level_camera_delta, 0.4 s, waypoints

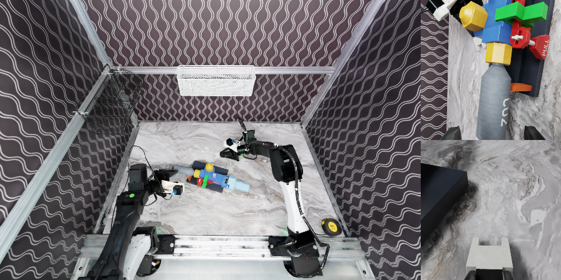R 69 860 566, -93 38 1, 1 -1 100, 19. L -161 720 350, 60 55 59, -2 74 -67, 51. Camera 890, 0 79 62, 100 0 0

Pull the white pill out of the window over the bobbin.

R500503499499500500481 L500500500500500500501
